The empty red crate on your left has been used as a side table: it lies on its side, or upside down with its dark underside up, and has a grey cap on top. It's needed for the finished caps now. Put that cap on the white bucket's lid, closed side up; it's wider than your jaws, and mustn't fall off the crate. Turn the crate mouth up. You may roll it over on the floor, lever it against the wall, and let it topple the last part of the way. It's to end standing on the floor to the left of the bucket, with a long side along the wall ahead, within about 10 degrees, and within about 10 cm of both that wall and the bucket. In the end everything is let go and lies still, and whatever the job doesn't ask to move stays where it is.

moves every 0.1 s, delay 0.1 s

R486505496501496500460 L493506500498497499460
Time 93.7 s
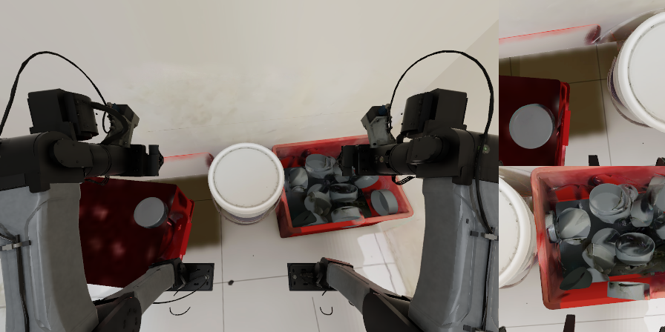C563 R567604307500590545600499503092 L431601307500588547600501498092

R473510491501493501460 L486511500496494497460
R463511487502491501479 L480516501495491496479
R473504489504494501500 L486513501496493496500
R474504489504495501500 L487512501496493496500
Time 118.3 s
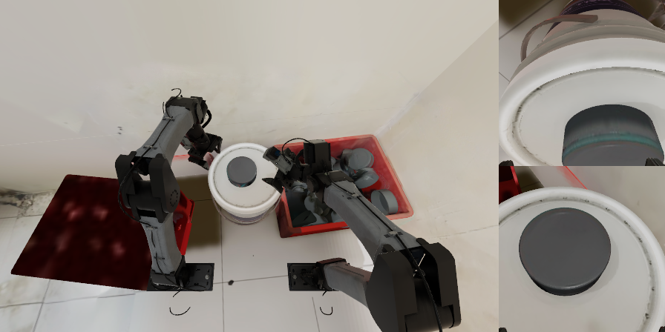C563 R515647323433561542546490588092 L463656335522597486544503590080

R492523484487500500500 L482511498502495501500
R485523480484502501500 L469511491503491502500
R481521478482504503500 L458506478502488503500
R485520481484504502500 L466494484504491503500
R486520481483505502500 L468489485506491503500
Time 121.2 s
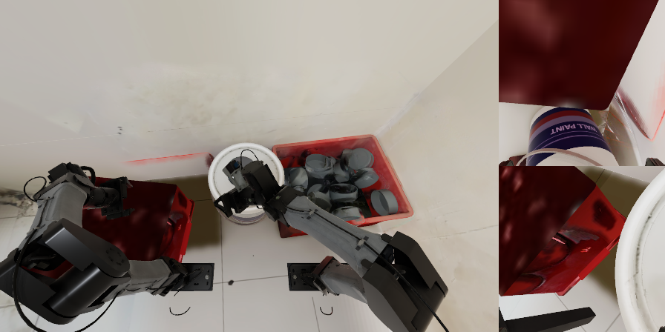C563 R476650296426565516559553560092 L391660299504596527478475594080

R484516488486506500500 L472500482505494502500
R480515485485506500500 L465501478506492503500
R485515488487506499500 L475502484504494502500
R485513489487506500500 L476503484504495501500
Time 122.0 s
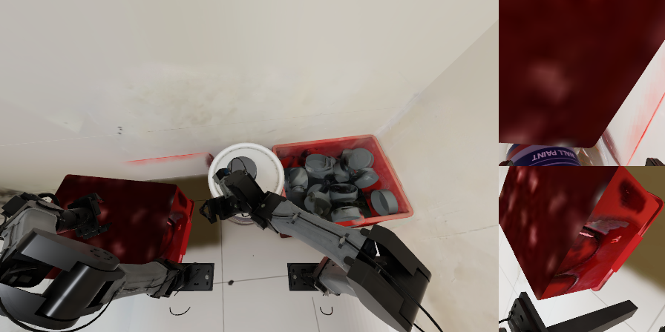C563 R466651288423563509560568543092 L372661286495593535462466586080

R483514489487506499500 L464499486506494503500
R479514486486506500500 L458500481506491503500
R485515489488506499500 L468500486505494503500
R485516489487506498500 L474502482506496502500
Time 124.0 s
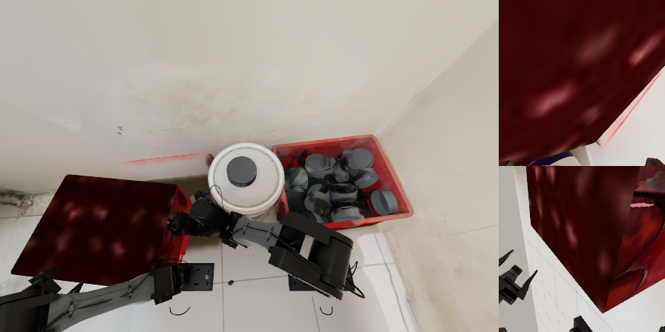C563 R438665274416554499554584503092 L354673240501575566450443565080

R498545493497501495500 L498516472510508503500
R497549493498501495500 L498521467511507502500
R500544492497501494500 L498520472508506503500
R500539494498501494500 L498521483507505504500
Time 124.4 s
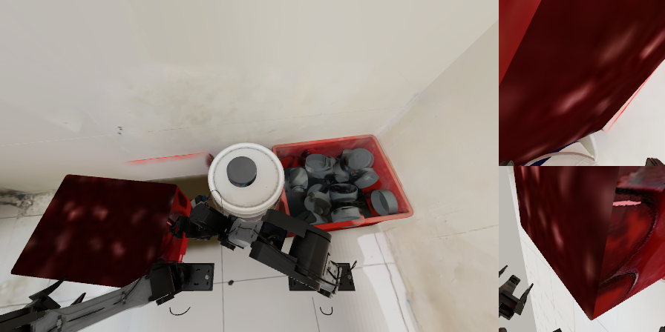C563 R436674273416555498555584503092 L355678231507568573451439562080

R498533495498501496500 L497520491506504503500
R499533495498501496500 L499522494506503501500
R502534494498501495500 L501520495506502499500
R503531494498501495500 L500516495505501500500
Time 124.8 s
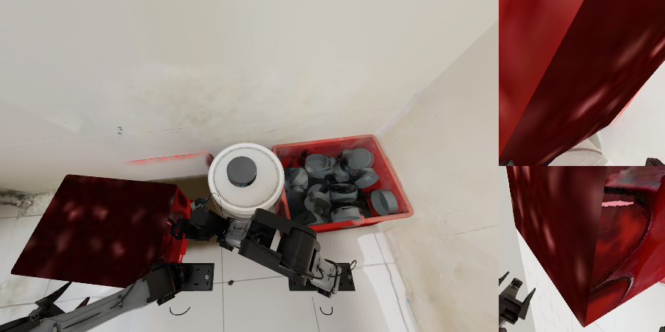C563 R434679272416555498554584503092 L355684228510564576454435561080

R502528495498501495500 L499513495505500501500
R502527495498501495500 L499512495504500500500
R503527495498501495500 L499512496504500500500
R504527495498501495500 L500512496504500500500
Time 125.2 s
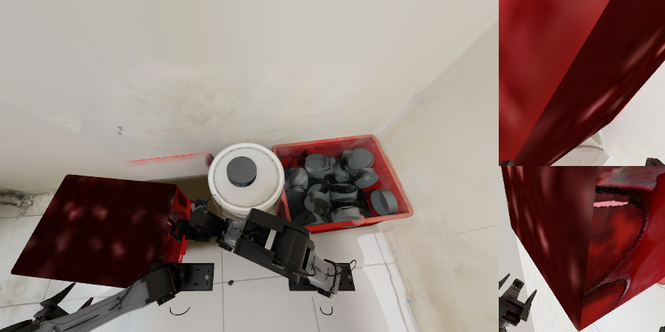C563 R434682272416555499555584502092 L355688226512562578455434560080

R504527495498501495500 L501512497504499499500
R504525495498501496500 L500510497504499500500
R505523495498501496500 L500507498503499500500
R505522495498501495500 L499504498
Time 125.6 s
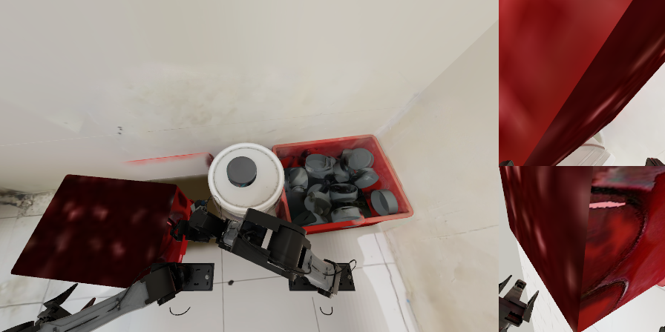C563 R433684272416555499555584502092 L355690226513560579455433559080

R506521495498501495500 L499503498
R506521495498501495500 L499504498
R506522495498501495500 L500504498
R506518495498501496500 L500503499
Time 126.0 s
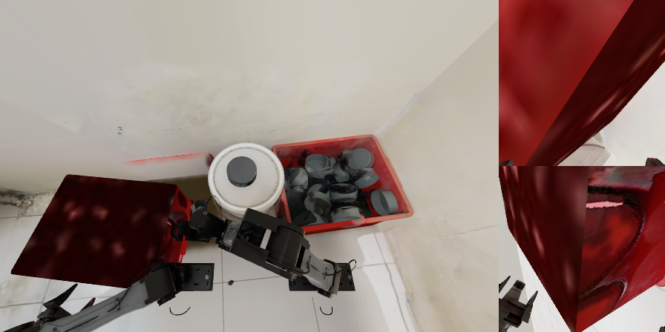C563 R433686271417556499556583502092 L355691226513560579455432558080

R504510497
R503504499
R503503499
R503503499
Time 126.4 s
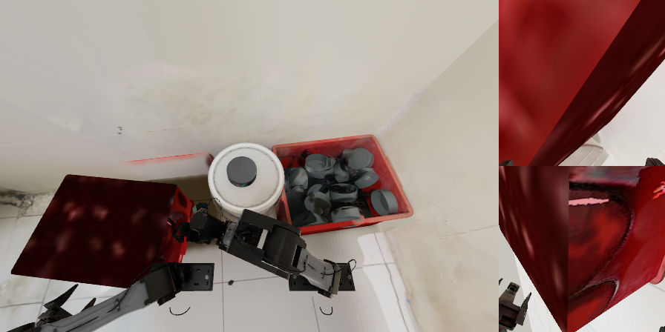C563 R434689271418557499557582500092 L355691225512559580454432557080

R503503499
R503503499
R503504499
R503503499
R503503499
R502502499
hold
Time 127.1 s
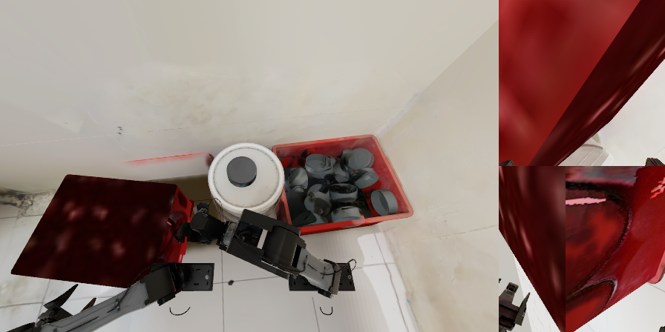C563 R434689271418558499558582500092 L355691226512558580454431557080

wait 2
R500502500 L500511502
R499503501 L500522504
R499504502501499500500 L500531507
R498503503 L500532510500501499500
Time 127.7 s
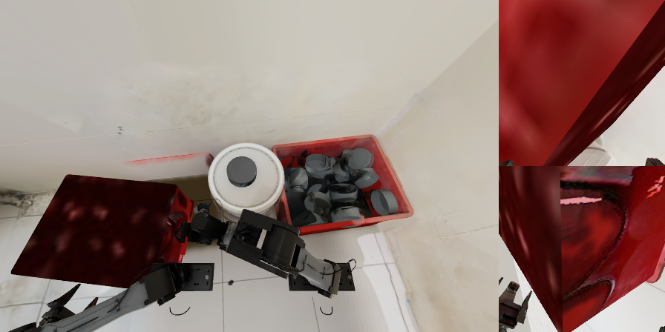C563 R435690270419558499558581500092 L355695226512559580455431557080

R497501504 L502523519
R496500504 L502516527
R495499504503499502500 L504506532502501496500
R494499505503499502500 L506499533504500494500
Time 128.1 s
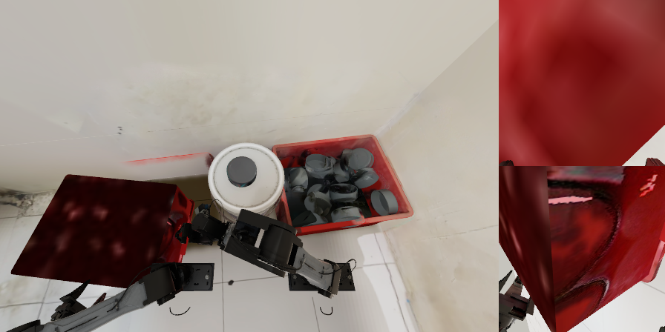C563 R435693270419559498559581499092 L355704229511559580455431557080

R494499505503499502500 L504495526505498495500
R494498506503499502500 L505494522506497495500
R493497507504499502500 L509493525507499495500
R492496507504499502500 L513493529508499494500
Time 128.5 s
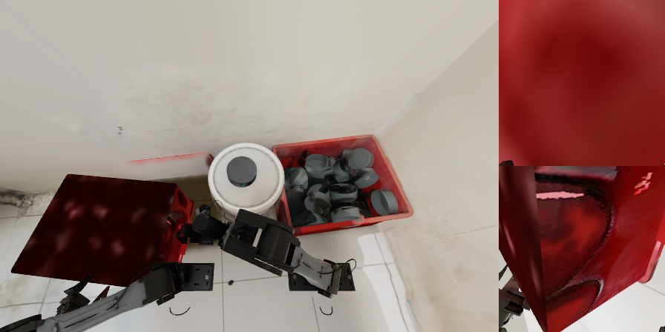C563 R436695270420560498560580500092 L356704233512557581453431555080

R491496508504499503500 L517493533509500492500
R491496509504499503500 L519493535509500492500
R490495510504499503500 L520493535509501492500
R490495510504500503500 L520493535510501491500
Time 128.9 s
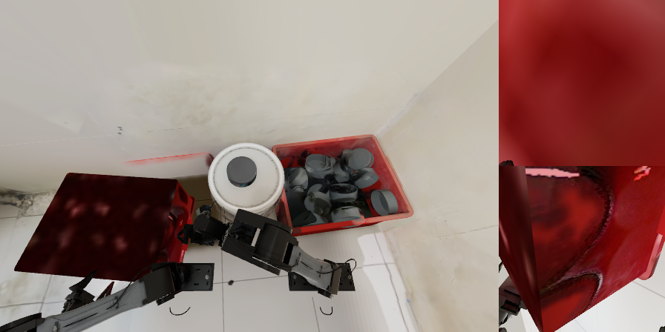C563 R436696270420560498560580500092 L359704237514552584450431551080

R489494511504500504500 L519493534509502492500
R490495512504500504500 L520493533509501492500
R490495512504500503500 L521494534510501491500
R491495512504500503500 L522494534510501491500
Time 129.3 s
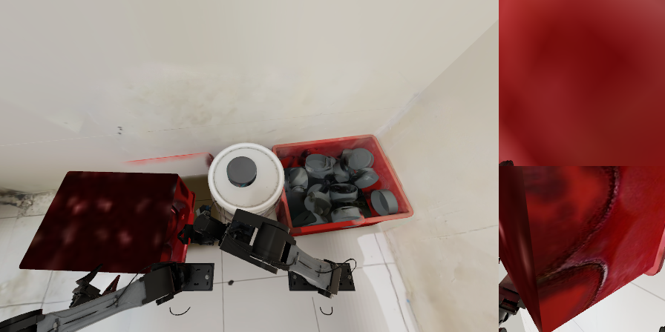C563 R436698270420560498560580501092 L363704242517547586447430549080

R490494513505500503500 L521495533510501490500
R491495513505500503500 L522496534510500490500
R491495513505500503500 L523496534510500490500
R491495514504500503500 L523496533509501490500
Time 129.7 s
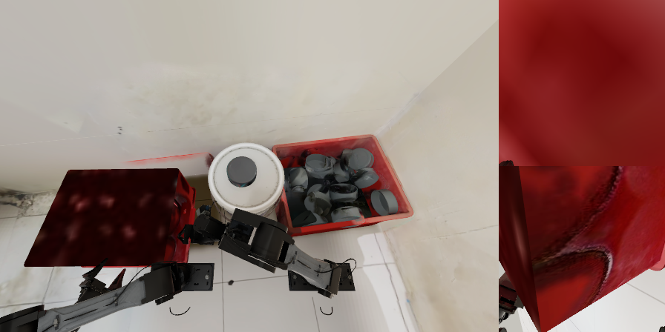C563 R436699270420560498560580502092 L368703248520541589444430545080

R490495514504501503500 L523497532509501490500
R490495514504501504500 L523498532509502489500
R490495513505500504500 L524498532509502489500
R491496513504500503500 L525498532508502489500
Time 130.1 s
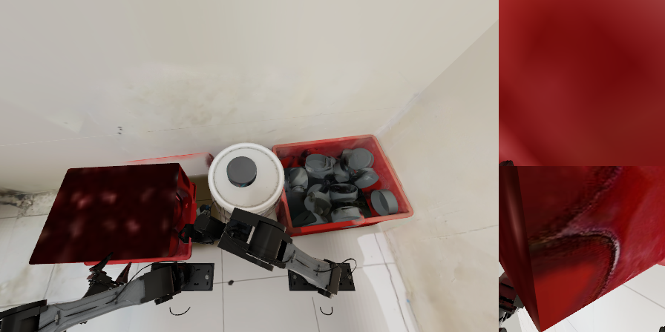C563 R435700271420560499560580503092 L372703253523534591440431541080

R491496513504500503500 L524498530508502490500
R491494513504500503500 L523498528507502491500
R491494512504500503500 L520498525506502492500
R491493512504500503500 L513497522506500494500
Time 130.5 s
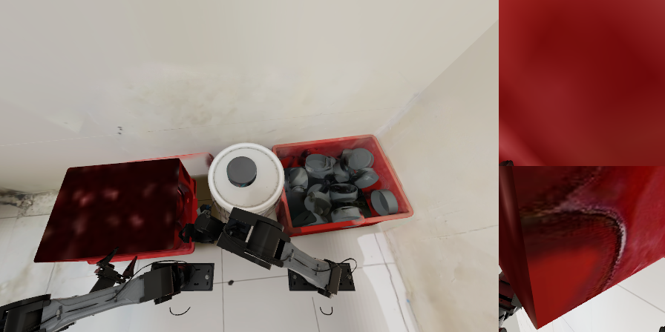C563 R435702272420560499560580503092 L375703258526528592437433539080

R491494512504500503500 L507495520506498496500
R491494513504500503500 L504494520506497497500
R491493513504500503500 L502493519505497498500
R491493513504500504500 L500492520506495498500
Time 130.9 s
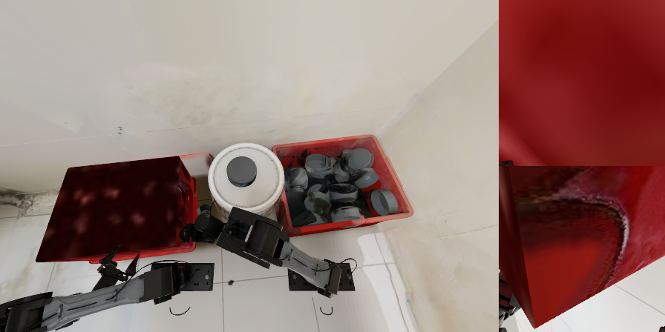C563 R435703272420560500560580504092 L377703260527526593435434537080

R491494512504500504500 L498491521507494498500
R491495511504500503500 L498491521506494498500
R491494511504500502500 L498491521506494498500
R491492511504500503500 L497491521506494498500
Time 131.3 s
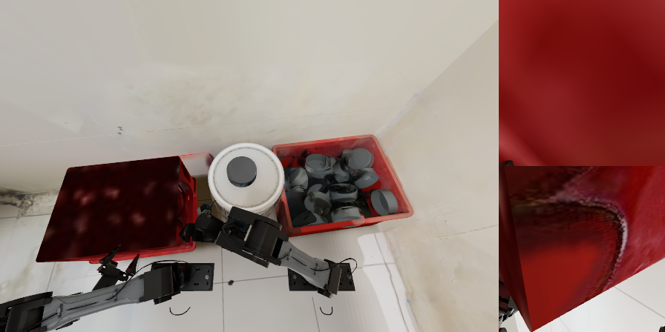C563 R435703273420560500560580504092 L377703260527526593435434537080

R491491511504500503500 L496491521506494498500
R492492510503501503500 L496491521506494498500
R492493510503501503500 L496491521506494498500
R494494509503501502500 L497491521506494498500
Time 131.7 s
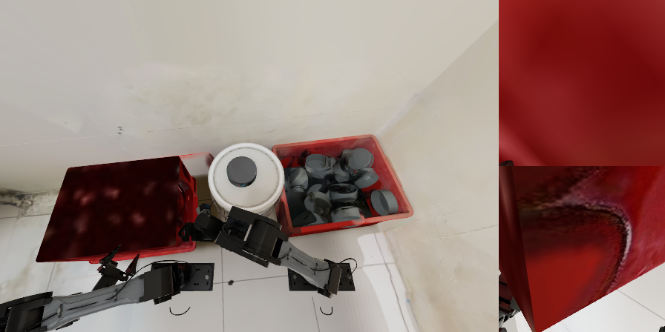C563 R434703274419559501559581505092 L377703260527526593435434537080

R496496506 L497491521506494498500
R498498503 L497491521506494498500
L496491521506494498500
L496491521506494498500
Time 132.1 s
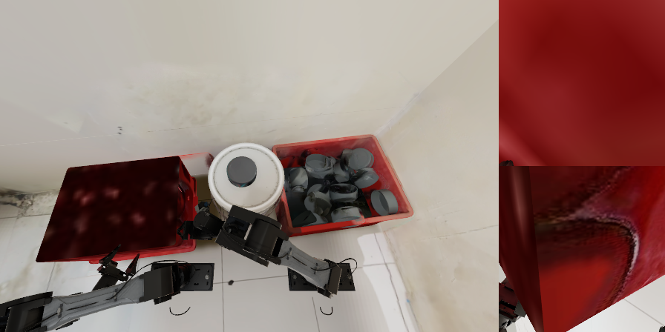C563 R433701276418558503558581507092 L377703260527526593435434537080

L497491521506494498500
R492502497 L497490521507494498500
R485505494 L496490521507494498500
R480508490 L496489521507493498500
R480511487 L496488522507493497500
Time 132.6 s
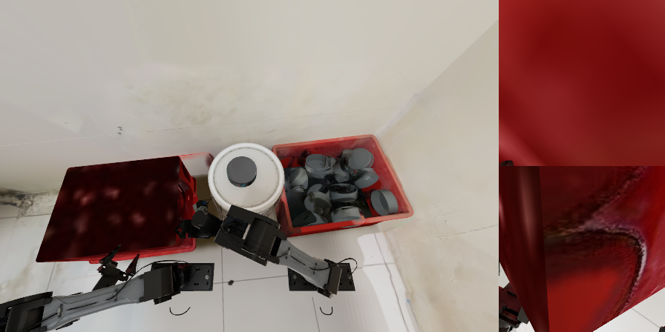C563 R430702277418557504557582508092 L377703260527526593435434537080

R479511483497499499500 L496487522507493497500
R479510484497500499500 L495487522507493497500
R482507487497501499500 L494486522507493497500
R484504489 L494485522508492497500
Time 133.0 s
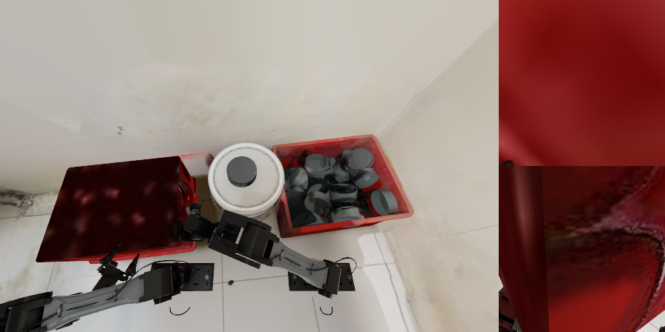C563 R422704274418557503557582509092 L377703260527526593435434537080

R486502491 L494485522508492496500
R486501492 L494484522508492496500
R488498491498499501500 L494483522508492496500
R490495489498499502500 L493483523508491495500
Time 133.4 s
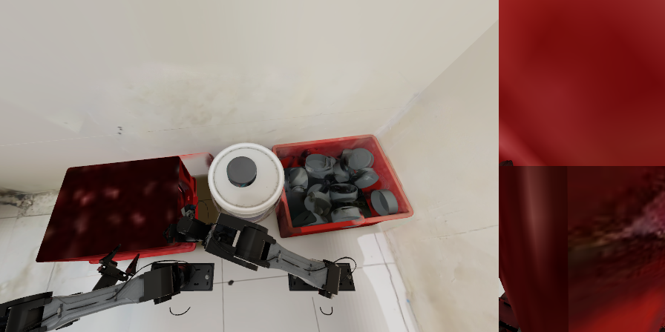C563 R418704274418557504557582508092 L377703260527526593435433537081

R491494488498498502500 L493483523508491495500
R489491488498498503500 L493482523508491495500
R487488487498497504500 L493482523508491495500
R485486486498497505500 L493481523508491495500
R484484486498497506500 L492481523508491495500
R482481485498496506500 L491481523508491495500
R481479484498496507500 L491480523508491495500
R480479484498496507500 L492480523508491494500
R481479485498496507500 L492480523508491494500
R481479485498496507500 L492480523508491494500
R481479485498496507500 L492480523508491495500
R481479485498496507500 L492480523508491494500
R481479485498496507500 L492480523508491494500
R481479485498496507500 L492480523508491494500
R481479485498496507500 L492480523508491494500
R481479485498496507500 L492480523508491494500
R477468488499496509500 L491478525509490493500
R474458491499495511500 L489475528509489492500
R473456491499495512500 L488474529510488491500
R472454491500495512500 L488472530510487490500
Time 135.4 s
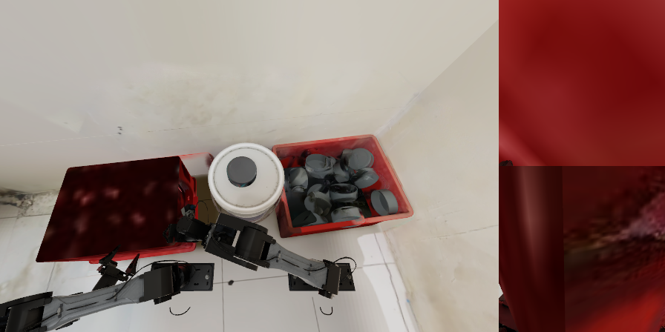C563 R418705274418557504558581508092 L377703260527525593436433537081

R471452491500495513500 L487471531511486490500
R470450491500495513500 L485470533511485489500
R469447492500495514500 L484468534511484489500
R468444493500495514500 L484466535511484488500
R468440494499495514500 L484461536511484488500
R468437495498495514500 L483457538510484488500
R468432495497495515500 L483452538510484489500
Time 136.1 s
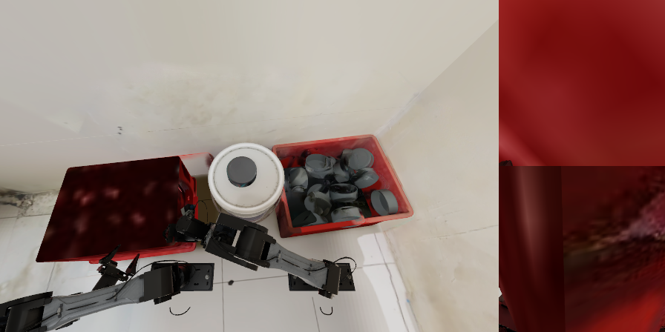C563 R418705274419558504559581508092 L377703260527526593435434537081

R468432495498495515500 L483453538510484488500
R469433495498495516500 L483455537512484488500
R469432495498496516500 L483453538512483489500
R469433495498496516500 L483454538512483489500
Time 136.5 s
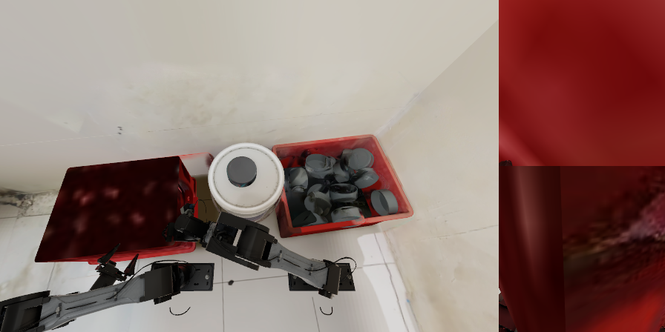C563 R418704274419559502559580506092 L377702260528529592435435540082

R469433495499496516500 L483454537513483489500
R469434495500496516500 L483456537514483489500
R469435495500496516500 L483457537514483489500
R469435495500496516500 L483457537514483489500
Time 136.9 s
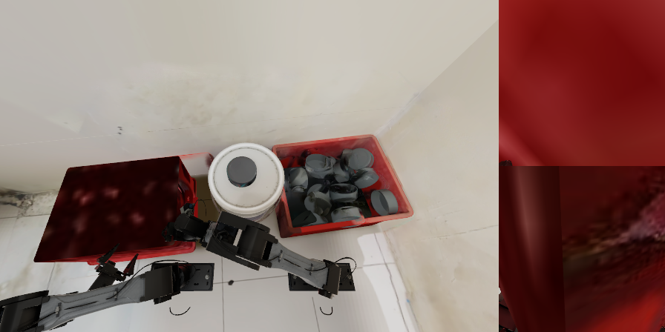C563 R418703274419559501559580505092 L377701260528530591435436541082

R469435495500496516500 L483457537514483489500
R469435495500496516500 L483457537514483489500
R469435495500496516500 L483457537514483489500
R469436495500496516500 L483457537514483489500
R469435495500496516500 L483457537514483489500
R469435495500496516500 L483457537514483489500
R469435495500496516500 L483457537514483489500
R469435495500496516500 L483457537514483490500
R500500500500500500500 L500500500500500500500
hold
R498497499 L502502502
R497495496 L501501504
R497495496 L501501504
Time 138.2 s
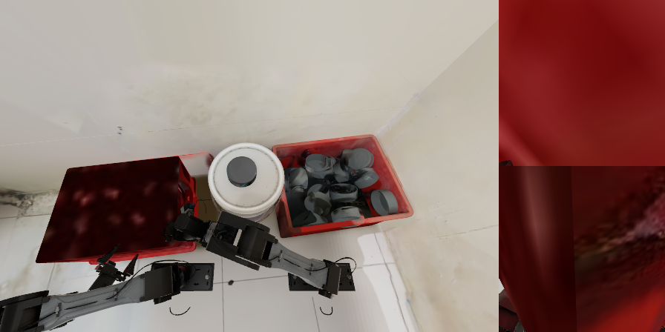C563 R418703274420560501560580505092 L377701260529530591435436541081

R497495496 L501501505
R497495495 L502500505
R497496496 L501500504
R497496497 L501500504
R502496499 L502501499501499499512
R507496500 L503502494501499499512
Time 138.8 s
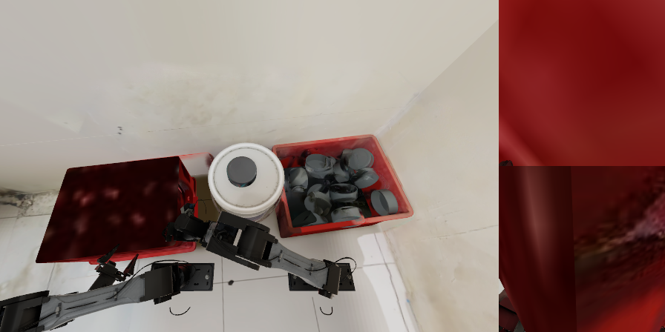C563 R418703274420560501560580505092 L377701260528529591434436541084

R508497500 L503502494500500500506
R507500496 L501503495501501501500
R507503495500499500500 L500505496
R507505494 L501506498501502502500
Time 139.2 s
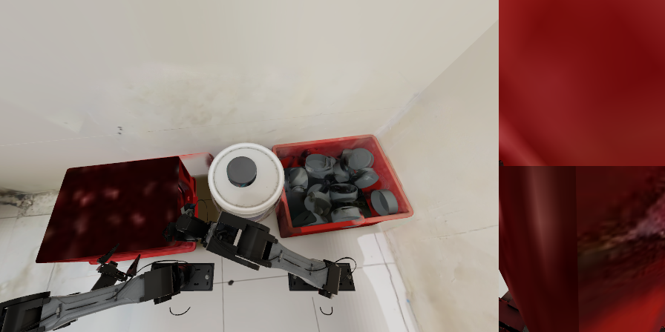C563 R418703274418558502558582506092 L377702260528527592433437539092

R508508493500500500500 L502505498502502502500
R508511493 L500505498502502502500
R509513493500500499500 L500506499502502503500
R509514493 L500503499501502502500
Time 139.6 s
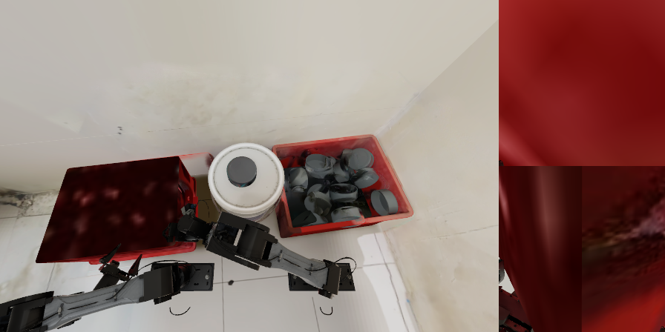C563 R418702274417555503555583507092 L378705260529525592434435538092

R508514493
R508514493499500497500 L500499498
R508514493499500497500 L501499498
R508514493499500497500 L501499498
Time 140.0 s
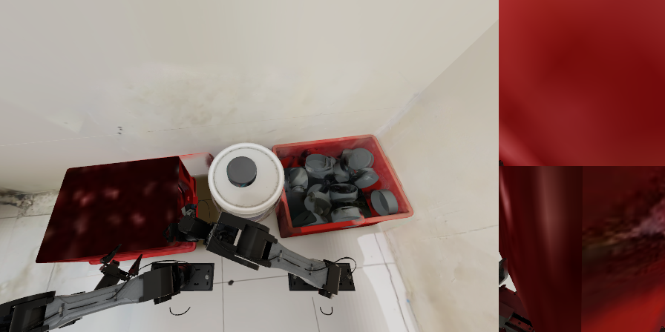C563 R419702274416554503554584507092 L377705260529524593435434538092

R508514493499500496500 L501499498
R508514493499500496500 L501500498
R508514493499500496500
R508513494499500496500
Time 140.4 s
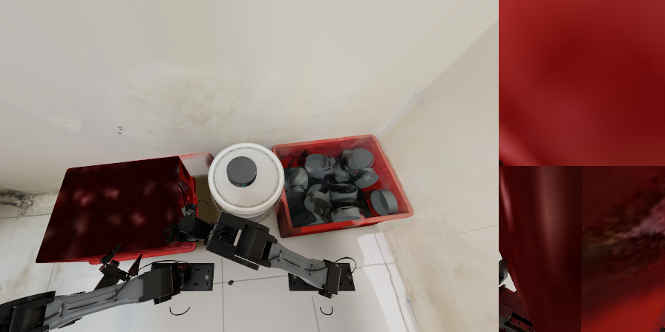C563 R419702274416554503554584507092 L377705260529524593435434538092

R507511495499500497500
R505507499
R503503502
R502501503
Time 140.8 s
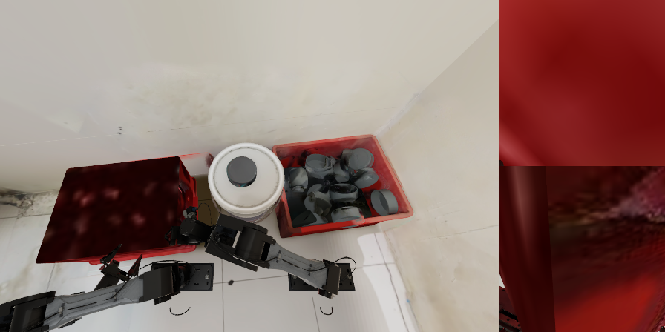C563 R420705271417556502556583507092 L378705259530525592435434539092

R501500503
R501500502
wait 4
R495497502499501499500 L498499505500500501500
R490495505499502498500 L497499510499500502500
R485487503500501501500 L495494515501497501500
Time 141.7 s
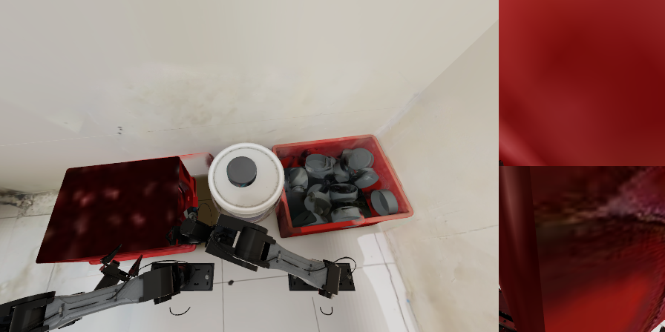C563 R421707271419558502558581506092 L378706259530525592436434539092

R476474502501499507500 L494488519504494498500
R476469500502498509500 L492483522506492496500
R475466498502497510500 L491480524507490495500
R474463496502496511500 L489475527509488494500
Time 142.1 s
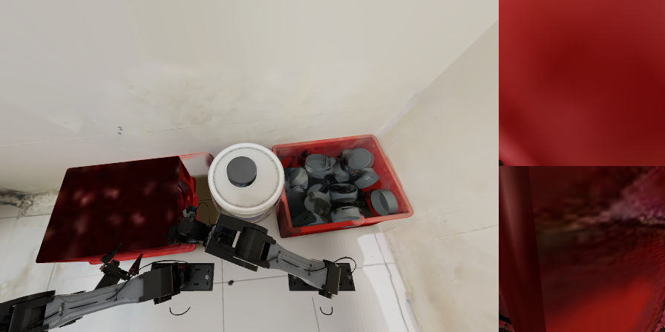C563 R419706272419558503558581505092 L377706260528525593435434538092

R474460496501496511500 L486471530510486492500
R474459497501496511500 L483469532511483492500
R472456497502496512500 L479466534513481491500
R472455498502496512500 L478464535513481490500
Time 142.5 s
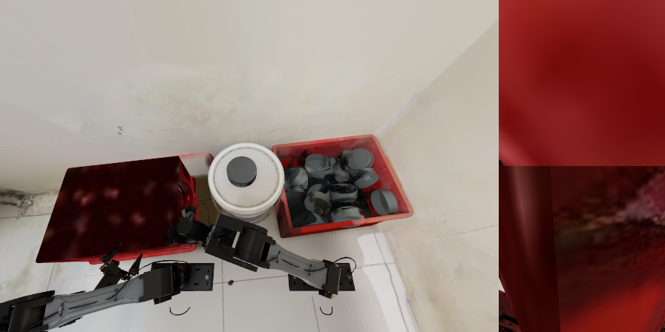C563 R418705272418557503557582506092 L377705260527525593436433537093

R473454499502496512500 L478463535513481490500
R473452500501496511500 L478460537513481490500
R473450501500496511500 L478457538512481490500
R473450501500496511500 L478458538513481490500
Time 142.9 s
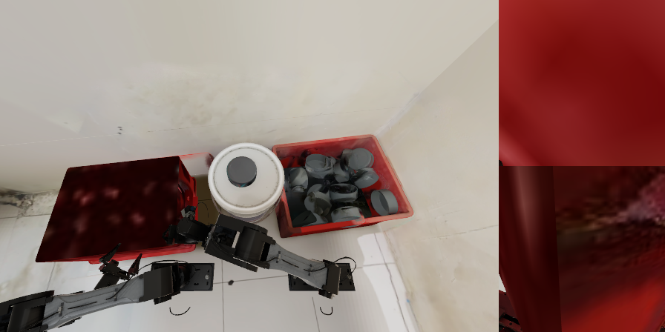C563 R418705272418557502557582506092 L377705260527526593436433538093

R473450500501496512500 L478458537514480489500
R473450500501496512500 L478460537514480489500
R473450500501496512500 L478460537515479488500
R473450500501496512500 L477460537515479488500
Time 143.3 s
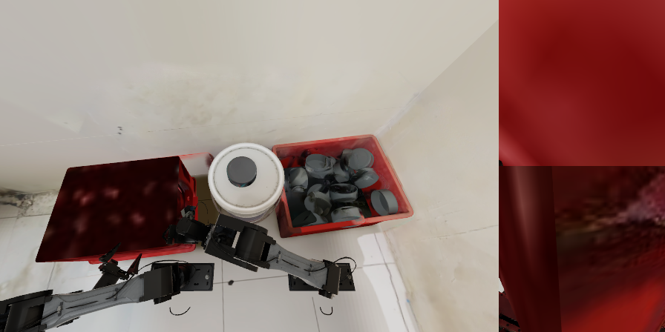C563 R418705272418557502557582505092 L377705261528528592437433539093

R473450501501496512500 L477460537515479489500
R474451500501496513500 L477460537515479489500
R474451500501496513500 L477460537515479489500
R475452500502497513500 L478460537515480489500
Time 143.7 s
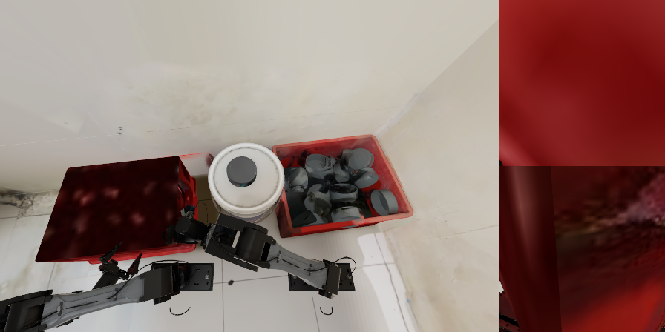C563 R418704272419558501558581505092 L377705261528528592437433539093

R475452500502497512500 L478460537515480489500
R475453500502497512500 L478461537515480489500
R474452502503498512500 L482460536514481488500
R474451503505500512500 L486460536514483487500
R475450504504500511500 L485458538514483487500
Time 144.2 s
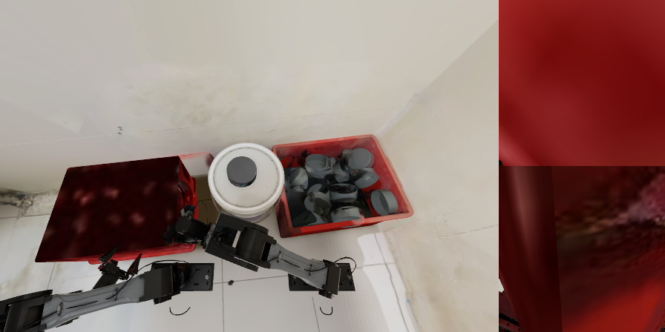C563 R418704272419558501558581505093 L377704261528528592437433539093

R475450506504499511500 L484457540513483487500
R475449506503499511500 L484456540513482487500
R475449506503499512500 L484455540513482487500
R475449506502500512500 L484455541514481487500
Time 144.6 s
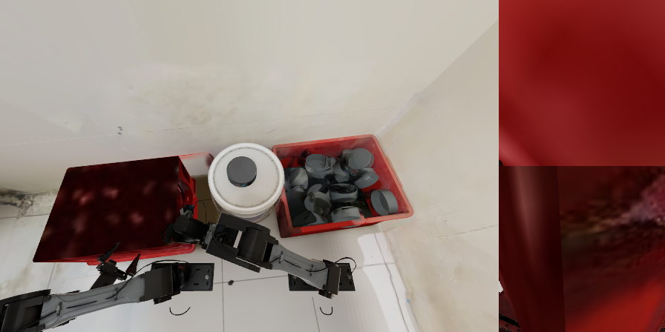C563 R418702272419559500559581504093 L377702260529529591437434541093

R475450506502500512500 L484455541514481487500
R476449507502500512500 L484454541514481487500
R476449507502499512500 L484454541514481487500
R476452507503499512500 L484456541515481487500
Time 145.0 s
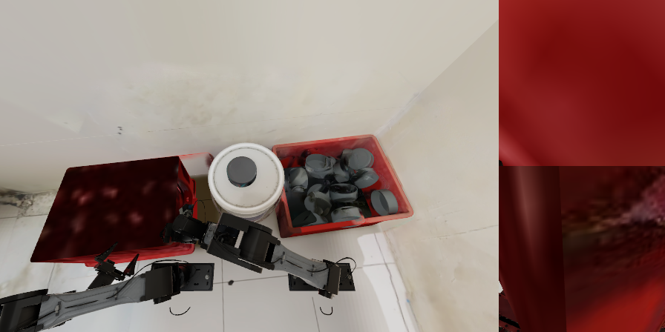C563 R417700272419559499559581502093 L377699260529531591437435543093

R476454506503499512500 L484459541516481487500
R476456506504500512500 L484461541516481487500
R476456507504500512500 L484461541516481488500
R476456507504500512500 L484461541516481487500
R476456507504500512500 L484461541516481488500
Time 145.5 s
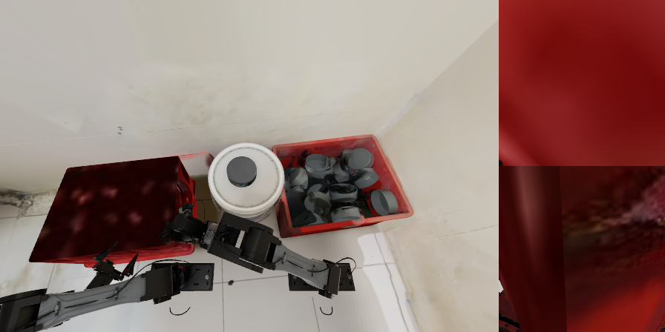C563 R417699272419559499559581501093 L377699261529532590437436543093

R476456507504500512500 L484461541516481488500
R476456507504500512500 L484461541517481488500
R476456507504500512500 L484461541517481488500
R476456507504500512500 L484462541517481488500
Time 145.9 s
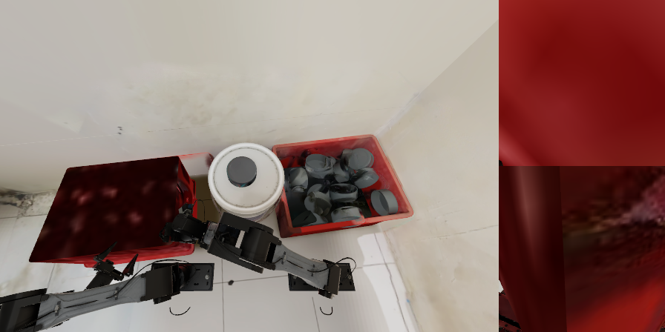C563 R417699272419559499559581501093 L377699261529532590436436543093

R477455506503500511500 L486459540516481488500
R478454506502501510500 L487456539515481488500
R478451506501501510500 L487452540515481488500
R478451507501501511500 L487452541514482487500
R478452507501500511500 L487452541514482487500
R478453507501500510500 L487452542515482487500
